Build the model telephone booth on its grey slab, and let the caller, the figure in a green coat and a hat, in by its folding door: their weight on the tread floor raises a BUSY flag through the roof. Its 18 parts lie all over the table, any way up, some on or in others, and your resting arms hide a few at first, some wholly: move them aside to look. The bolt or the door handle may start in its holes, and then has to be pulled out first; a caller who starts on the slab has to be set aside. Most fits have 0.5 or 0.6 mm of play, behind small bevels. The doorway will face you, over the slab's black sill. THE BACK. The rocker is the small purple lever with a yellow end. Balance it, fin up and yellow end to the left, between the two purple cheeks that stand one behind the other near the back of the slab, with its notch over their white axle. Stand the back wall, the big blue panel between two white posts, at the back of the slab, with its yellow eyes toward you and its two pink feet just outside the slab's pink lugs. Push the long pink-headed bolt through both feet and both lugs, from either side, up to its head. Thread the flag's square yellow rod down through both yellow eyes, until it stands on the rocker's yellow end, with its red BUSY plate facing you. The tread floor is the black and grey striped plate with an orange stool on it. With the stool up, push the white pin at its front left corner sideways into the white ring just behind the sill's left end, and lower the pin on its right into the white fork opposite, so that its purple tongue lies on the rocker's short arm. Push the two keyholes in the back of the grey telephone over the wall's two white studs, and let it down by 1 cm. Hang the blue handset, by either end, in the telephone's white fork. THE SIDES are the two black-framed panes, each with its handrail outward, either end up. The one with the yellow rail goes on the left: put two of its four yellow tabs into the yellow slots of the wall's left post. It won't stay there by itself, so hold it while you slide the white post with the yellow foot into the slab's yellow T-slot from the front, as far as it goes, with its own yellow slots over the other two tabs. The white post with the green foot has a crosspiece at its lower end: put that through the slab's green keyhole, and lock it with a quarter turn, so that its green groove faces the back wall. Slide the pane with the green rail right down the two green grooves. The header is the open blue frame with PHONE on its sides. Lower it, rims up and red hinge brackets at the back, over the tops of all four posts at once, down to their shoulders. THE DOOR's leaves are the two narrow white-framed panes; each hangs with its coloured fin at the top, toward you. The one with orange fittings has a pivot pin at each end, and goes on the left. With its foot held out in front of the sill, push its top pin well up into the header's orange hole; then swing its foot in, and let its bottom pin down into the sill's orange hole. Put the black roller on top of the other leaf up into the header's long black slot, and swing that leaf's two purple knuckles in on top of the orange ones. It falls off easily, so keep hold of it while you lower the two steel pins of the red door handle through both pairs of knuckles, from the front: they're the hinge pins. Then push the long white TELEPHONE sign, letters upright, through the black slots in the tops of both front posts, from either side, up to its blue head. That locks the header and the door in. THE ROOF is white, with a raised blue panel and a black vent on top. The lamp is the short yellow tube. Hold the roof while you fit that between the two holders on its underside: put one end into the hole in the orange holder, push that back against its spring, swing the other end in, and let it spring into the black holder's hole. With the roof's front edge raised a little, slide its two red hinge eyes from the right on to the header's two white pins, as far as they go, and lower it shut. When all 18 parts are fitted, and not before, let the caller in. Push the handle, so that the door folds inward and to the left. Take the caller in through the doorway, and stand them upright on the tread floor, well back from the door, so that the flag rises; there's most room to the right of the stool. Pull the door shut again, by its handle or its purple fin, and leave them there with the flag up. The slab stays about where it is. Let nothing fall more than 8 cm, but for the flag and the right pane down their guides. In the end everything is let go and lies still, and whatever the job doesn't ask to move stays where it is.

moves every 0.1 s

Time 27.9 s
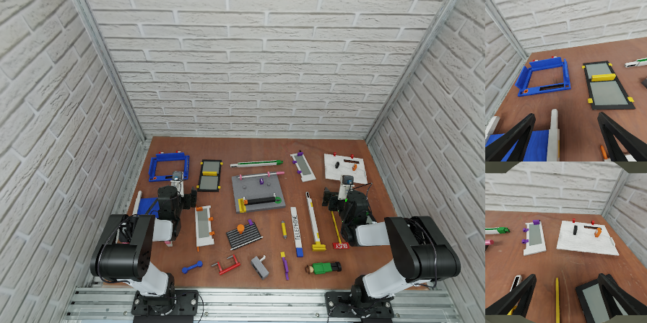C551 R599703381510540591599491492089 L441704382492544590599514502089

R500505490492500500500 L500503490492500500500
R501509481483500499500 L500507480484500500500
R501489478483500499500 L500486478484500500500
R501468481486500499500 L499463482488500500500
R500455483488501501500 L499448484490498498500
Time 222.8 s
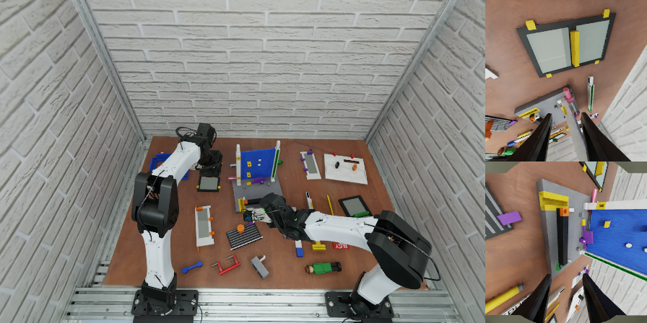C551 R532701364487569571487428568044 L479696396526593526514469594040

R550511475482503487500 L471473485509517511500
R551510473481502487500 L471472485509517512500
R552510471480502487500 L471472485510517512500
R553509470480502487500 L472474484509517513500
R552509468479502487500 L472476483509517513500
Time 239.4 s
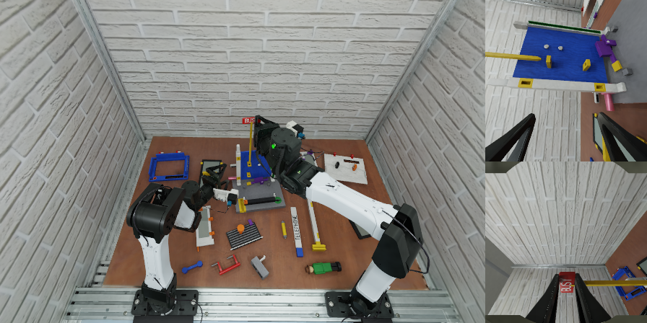C551 R514626396470502595501600498021 L487692392560507580505599488088

hold
hold
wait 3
R501502500
R502503500500500500490
R502504500
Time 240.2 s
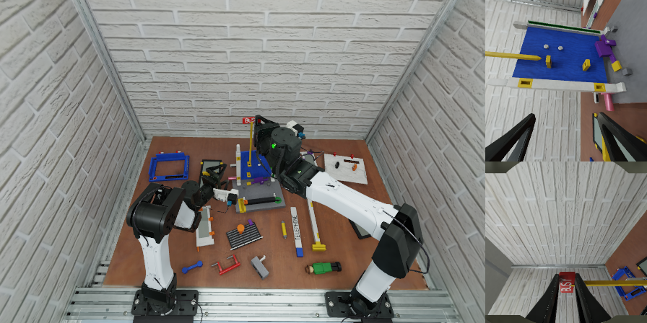C551 R514626396470503595501600498021 L487692392560507580505599488088

R503504500501500500490
R502505500
R501506499
R501505499
R500505498
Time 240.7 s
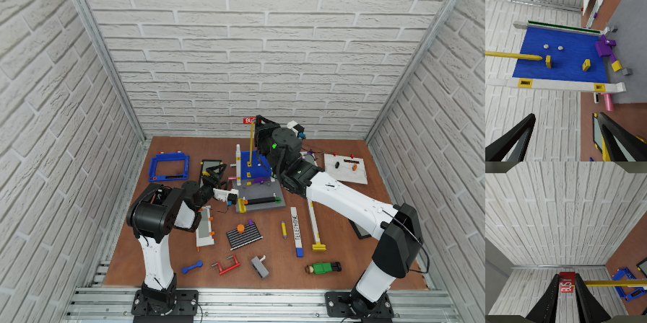C551 R514626396471502596501600498021 L487692392560507580505599488088

R500505498
R501506499
R500506499
R500504499
R500501499
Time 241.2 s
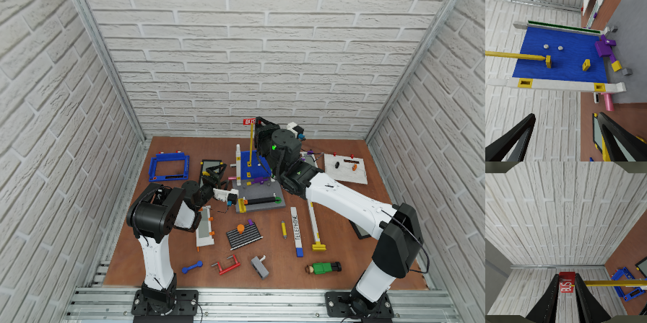C551 R514628396470502596501600498021 L487692392560507580505599488088

R501502499
R501503499
R501503499
hold
R501500499
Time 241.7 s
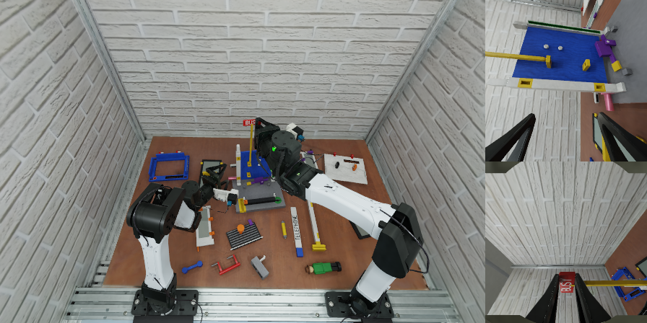C551 R514629396470502595501600498021 L487692392560507580505599488088

hold
R501501499
hold
R501502499
R501502499
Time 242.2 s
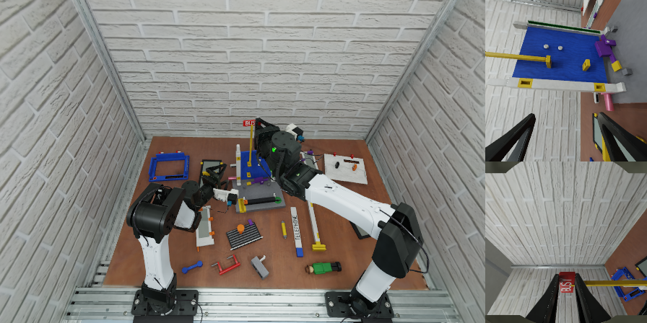C551 R514629396470502595501600499021 L487692392560507580505599488088

R501502499
R501502499
R501503499
R501503499
R501503499
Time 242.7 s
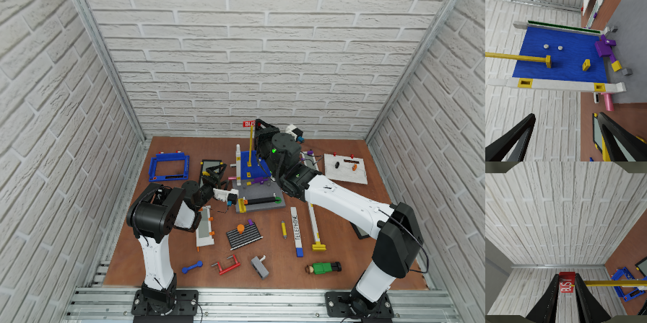C551 R514630396470501595500600499021 L487692392560507580505599488088

R501502499
R501502499
R501502499
R501502499
hold
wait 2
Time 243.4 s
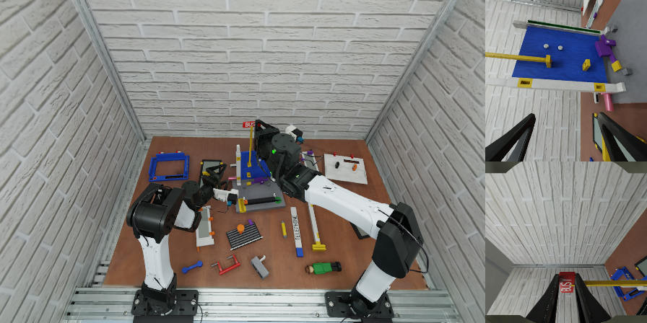C551 R514631396470501595500600499021 L487692392560507580505599488088

hold
R501502499501501500490
R501504499502501501490
R501507500
R500507500
R500507501
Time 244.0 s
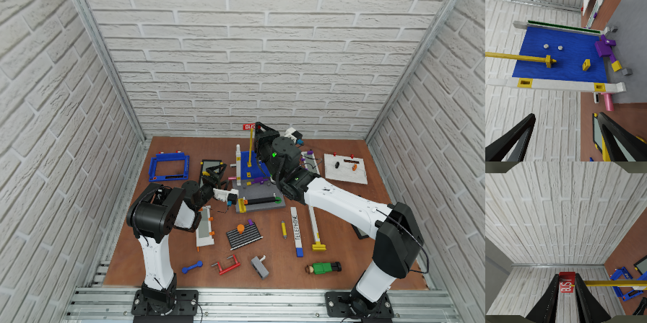C551 R514633396469500595500600500021 L487692392560507580505599488088

R500507501
R500508501
R500509501
R500511502
R500510502
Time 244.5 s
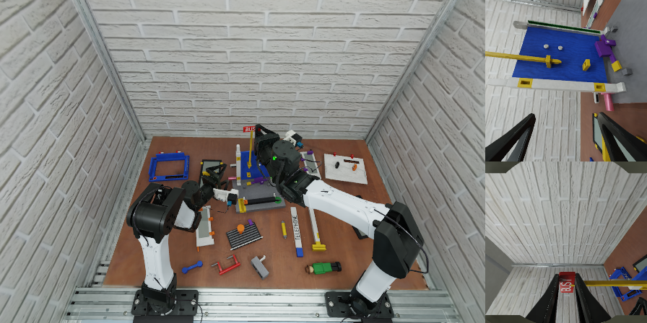C551 R514635395469499595500600501021 L487692392560507580505599488088

R500511502
R500513502
R499514503
R499514503
R499515503
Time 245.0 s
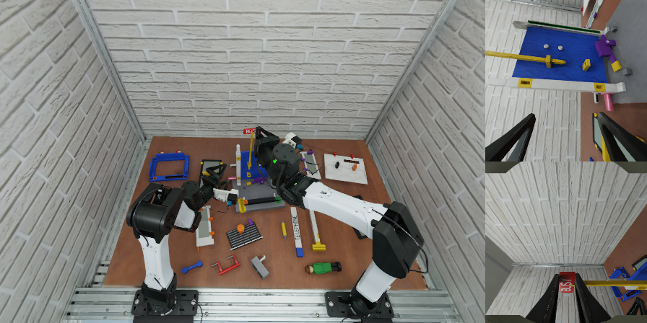C551 R515637395469498595499600502021 L487692392560507580505599488088

R499517504499502499490
R498519504498502498490
R498520504497502497490
R498522504497502497490
R498524504497502497490
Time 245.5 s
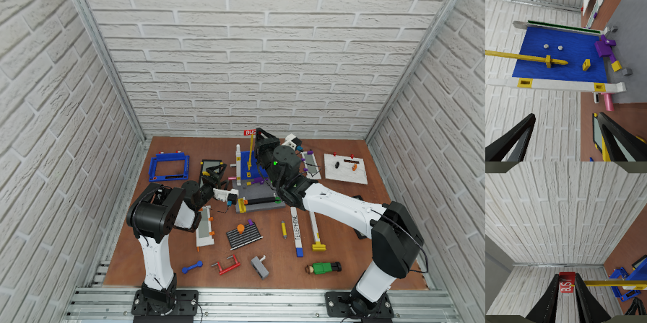C551 R515638395469497595498600502021 L487692392560507580505599488088

R498524505496502496490
R497522505496502496490
R497521505496502496490
R497521505496502496490
R497521505496502496490
R497521505496502496490
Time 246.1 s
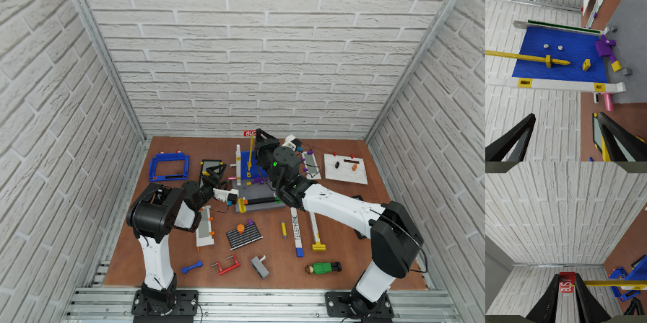C551 R515640395469498595499600502021 L487692392560507580505599488088

R498520505496502496490
R499514503497501497490
R501507502
R502502500
R501502500
R501502500
R501502500
R501502500
R501502500
R501502500
R501502500
R501502500
hold
R501502500
R501503501
R500503501
R500505501
R500506501
R500506501
R500507501
R500507501
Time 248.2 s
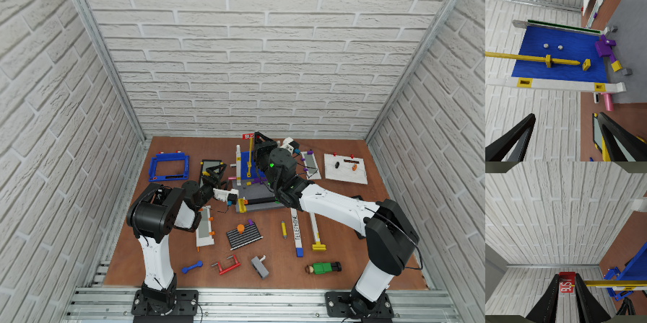C551 R514644396470501595500600499021 L487692392560507580505599488088

R500508501
R499507501
R499506501
R500505501
R500504501
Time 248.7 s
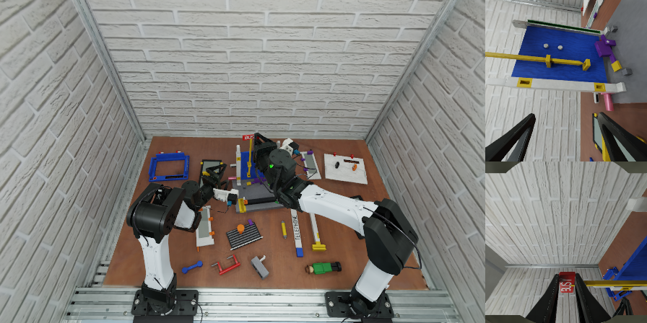C551 R514645396470501595501600499021 L487692392560507580505599488088

R500504501
R500504501
R500502500
R501501500
hold
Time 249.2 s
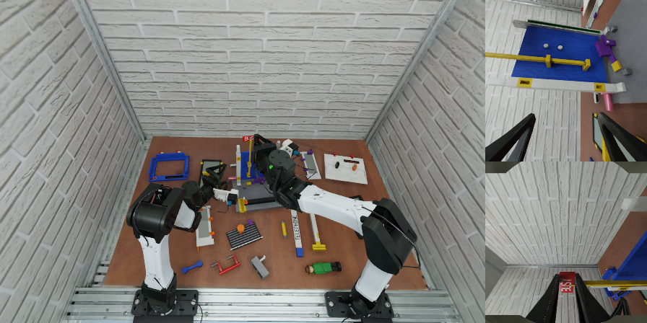C551 R514646396470502595501600499021 L487692392560507580505599488088

hold
R501501500
R501501500
R501502500
R500503500
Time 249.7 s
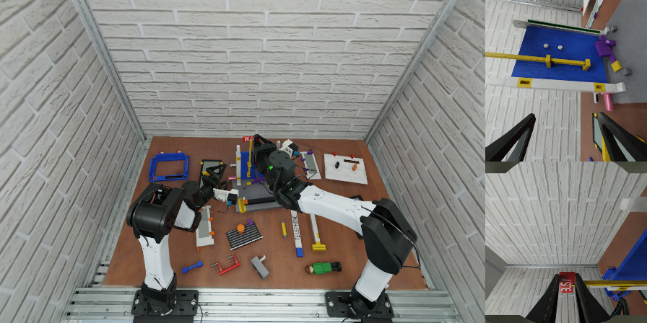C551 R514647396470501595501600499021 L487692392560507580505599488088

R500503501
R500504501
R500504501
R501503500
R500503500
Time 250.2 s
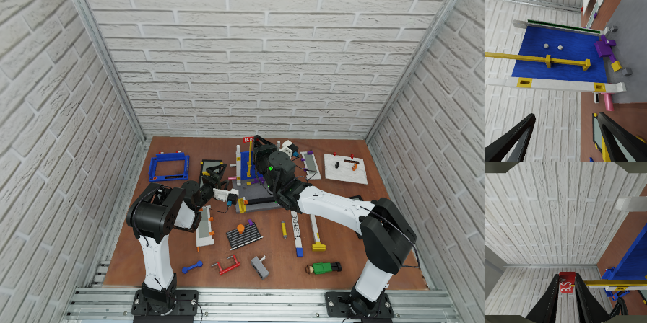C551 R514648396470501595501600499021 L487692392560507580505599488088

R500502501
R500502501
hold
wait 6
R501503500502500502490
R500506500503500503490
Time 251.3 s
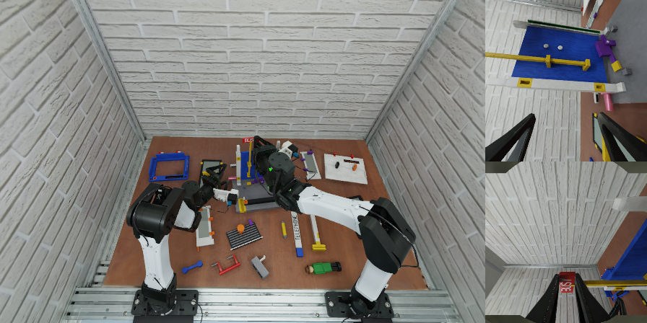C551 R514649396470501595501600499021 L487692392560507580505599488088

R500505500503500503490
R500502501503500503490
R501498500503499503490
R501497500503499503490
R501498500503499503490
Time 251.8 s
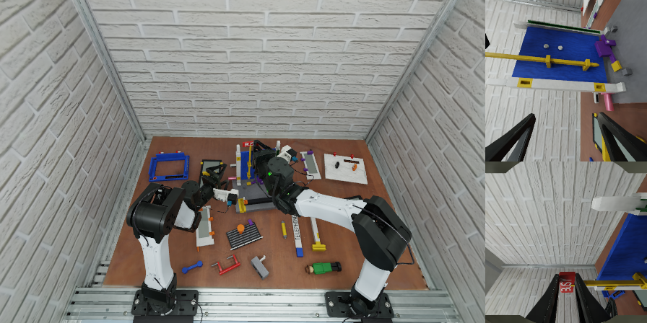C551 R514654396470501595501600499021 L487692392560507580505599488088

R500499501502499503490
R500500501502499503490
R500500501502499503490
R500501500502499503490
R500501501502499503490
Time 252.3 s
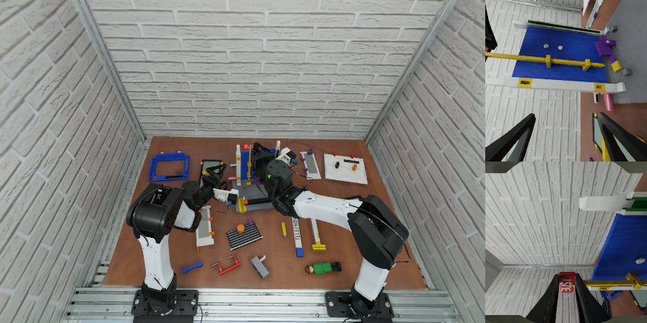C551 R514657396470501595501600499021 L487692392560507580505599488088

R500502501502499503490
R500502501502499502490
R500502500
R500502500
R500501501
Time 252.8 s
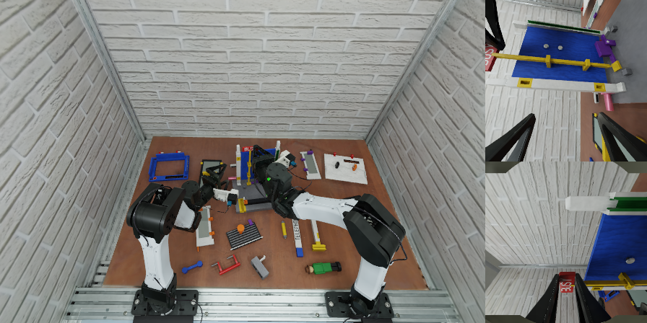C551 R514660396470501595501600499021 L487692392560507580505599488088

R500502501501499501490
R500503501
R501503501500499501490
R500503501
hold
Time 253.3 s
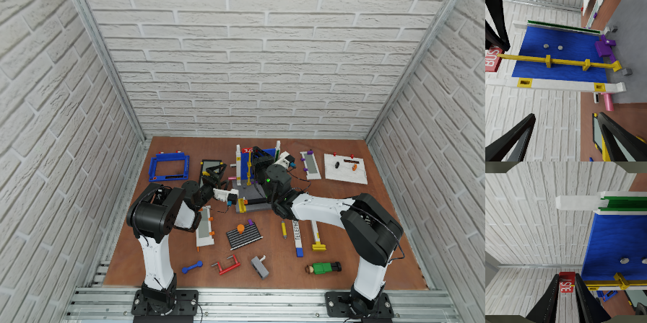C551 R514662396470501595502600499021 L487692392560507580505599488088

hold
hold
hold
hold
R501499500500499501528
R500500500500499501528
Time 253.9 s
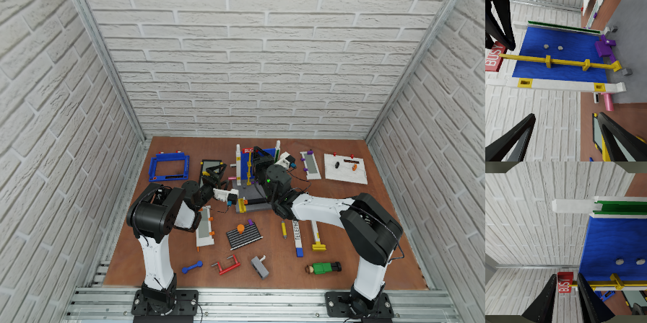C551 R515664396471504596504600497038 L487692392560507580505599488088

R499497500500499502519
R493487497503497505500
R493487497503497505500
R493487497503497505500
R493487498502498505500
R495488499502498505500
R496488497502499504500
R497488496502499504500
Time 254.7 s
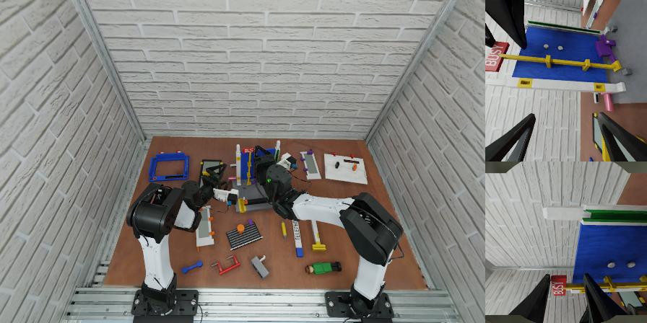C551 R516665397471505596504600496047 L487692392560507580505599488088

R499489494502500503500
R499489491502500502500
R501490487
R503490484
R506490482
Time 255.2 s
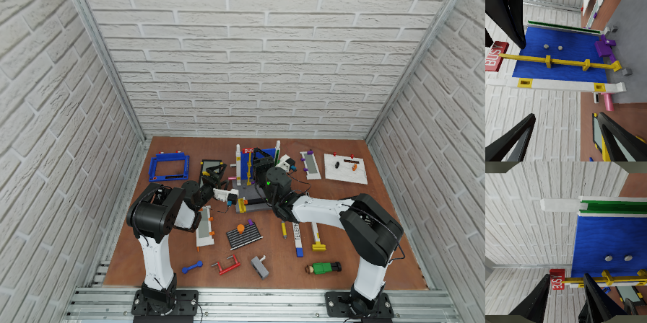C551 R514666394470505595504600496047 L487692392560507580505599488088

R508487482
R508485483503501502500
R509485485503502502500
R508486486503502502500
R508487487502502502500
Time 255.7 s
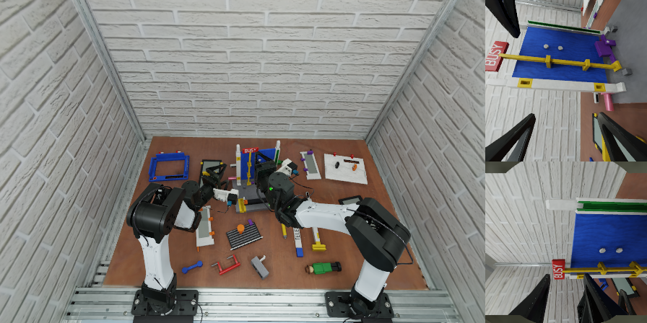C551 R516666390469505595504600496047 L487692392560507580505599488088

R508488487502502502500
R508487487502502502500
R507488489502502502500
R506488491502501502500
R505489494502501502500
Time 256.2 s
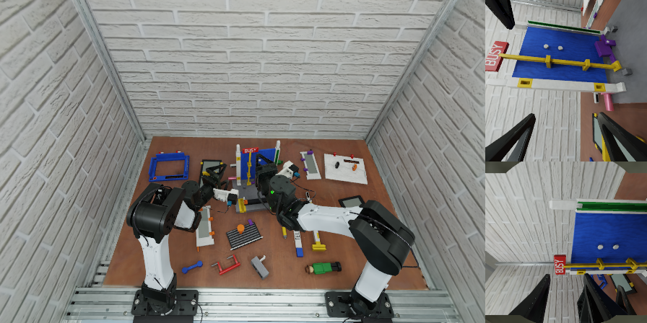C551 R516665387470505595504600497047 L487692392560507580505599488088

R505489495502502502500
R505489495502502502500
R505489495
R504490495
R503493497
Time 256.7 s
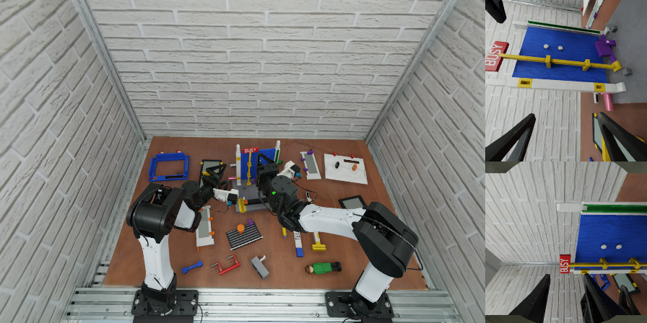C551 R517662386471502596502600498047 L487692392560507580505599488088

R502498499
hold
R500503500
hold
hold
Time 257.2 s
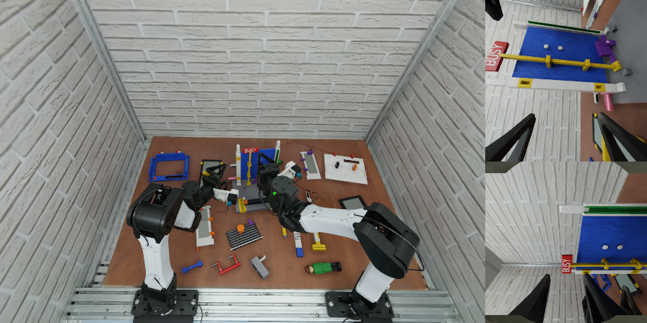C551 R518662386471502596502600499047 L487692392560507580505599488088

R506505501497499491500 L502503498493497496460
R512509501495499483500 L504507495486495491460
R524508501493499475500 L509507490480494487479
R533505501493499471500 L510501486478493485500
R542504500492500469500 L511494484479492484500
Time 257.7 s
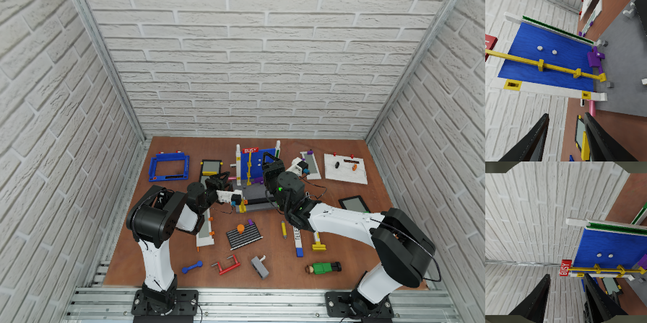C551 R525660385473510596519598495047 L491696389558516580516594470049

R544506498491499468500 L510493482479491484500
R531511497492498473500 L506498486483492488500
R532514496491498473500 L504500484482491488500
R534515495490497472500 L504501482482491488500
R533513496490498476500 L504498482484492489500
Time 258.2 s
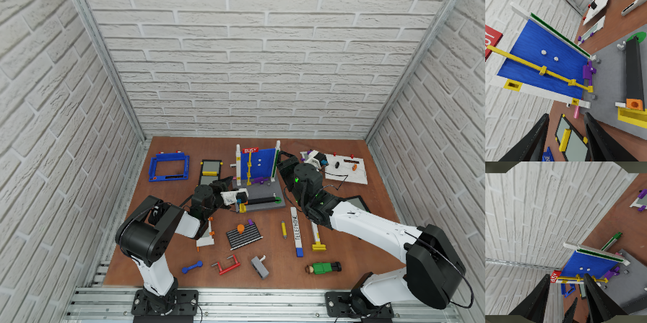C551 R539658384479523595545588489047 L495695382555525580533582452049

R537507494491498476500 L505496480485492488500
R538507492490497475500 L504498477483490488500
R533507493491497478500 L502500479485491489500
R535504492491496477500 L501499477485491489500
R536503491490495477500 L499500477485489489500
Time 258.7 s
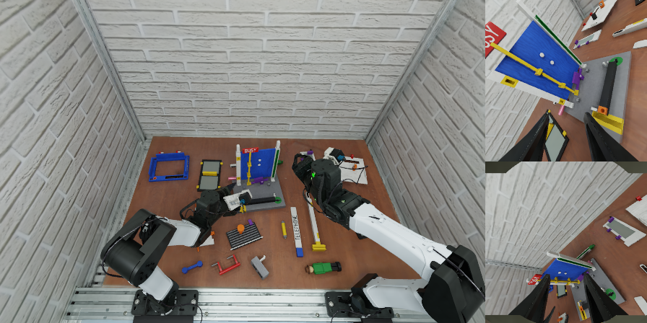C551 R554658381486535592566573482047 L499694373552533579547567442049

R531501492491496480500 L499500479487491491500
R533500490490495479500 L498499478488490490500
R534501488488494478500 L495501478487489490500
R530502490489495481500 L495501481489490492500
R532502486488494481500 L495501480488489490500
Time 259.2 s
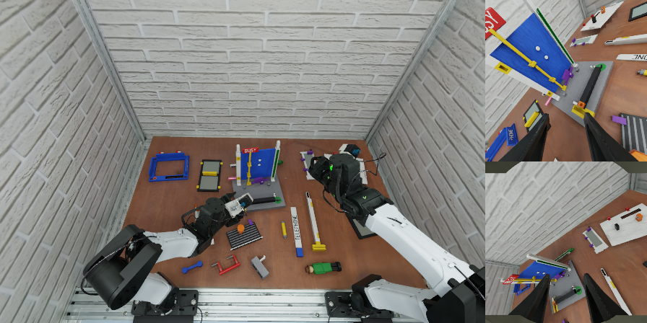C551 R568658378493547588581554477047 L500695364549539578559551438049

R533504483487492480500 L494503478487486489500
R528503486489493483500 L494504481489489491500
R529502482487492483500 L494504480489487489500
R529502478485491483500 L492506480488485488500
R524502483488493486500 L493504484491487491500
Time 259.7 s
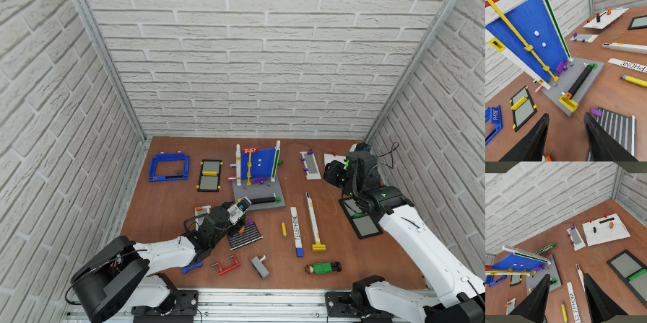C551 R581658372499559580591533476047 L500697355544545577572534439049

R526502478487492486500 L493504482491486490500
R527504473484490486500 L491505482490483489500
R523502478486492489500 L492505484492486491500
R523500473486491489500 L490505484492485490500
R522502468484489489500 L488505483492483489500
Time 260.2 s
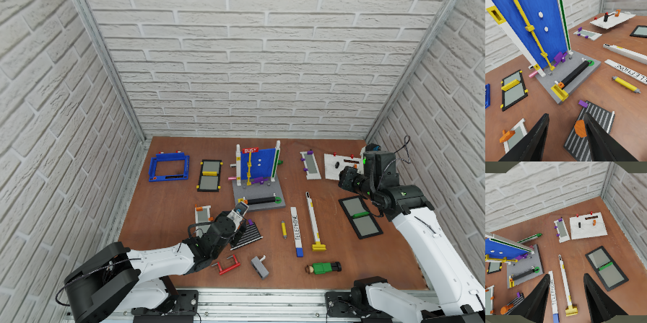C551 R591658364503570571596516479047 L500699348539550578583518447049

R520502472485490491500 L489504484494485491500
R520498468485490492500 L489502484495485490500
R519498464484489492500 L488502484496485490500
R515498469487491494500 L489501487497488493500
R513496469488491496500 L492498489498489492500
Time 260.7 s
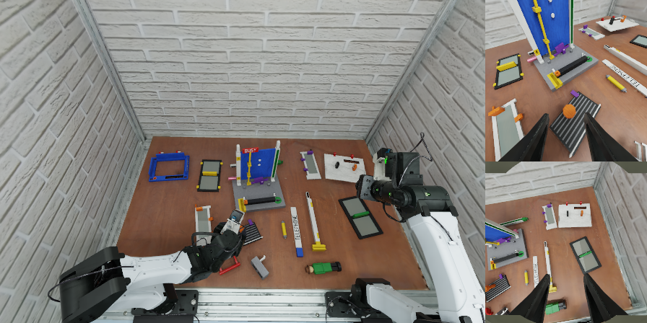C551 R600657354507579561599503485047 L499701340535551578590505457049

R511496470489492497500 L495494490500491491500
R509496477491494498500 L497494492501493492500
R508493484495497499500 L501496498502495492500
R508490490498500500500 L505498504503497492500
R508490494 L506498504504498493500
